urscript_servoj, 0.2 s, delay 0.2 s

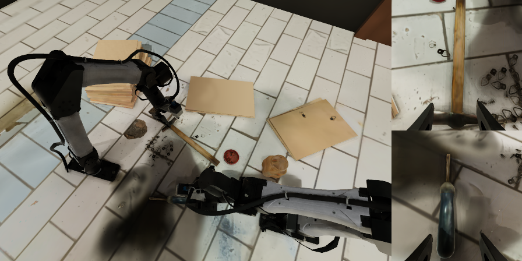R joints 87 82 37 -7 -8 -14, -3 -30 61, -10 62 -78, 98 21 5, 55. L joints -27 107 71 -52 39 84, 255 130 73, -25 -57 -78, -92 38 2, 50. Camera -95 -56 721, 45 11 -88, 27 -96 2
servoj([1.5123, 1.4255, 0.6522, -0.1308, -0.1314, -0.2423]) # right
rq_move(101) # right
servoj([-0.4778, 1.8599, 1.2440, -0.9150, 0.6876, 1.4691]) # left
rq_move(116) # left

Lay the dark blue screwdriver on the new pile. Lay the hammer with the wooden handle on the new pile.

servoj([1.5199, 1.4095, 0.6434, -0.0985, -0.1685, -0.2013]) # right
rq_move(100) # right
servoj([-0.4804, 1.8889, 1.2411, -0.9157, 0.7285, 1.5174]) # left
rq_move(112) # left
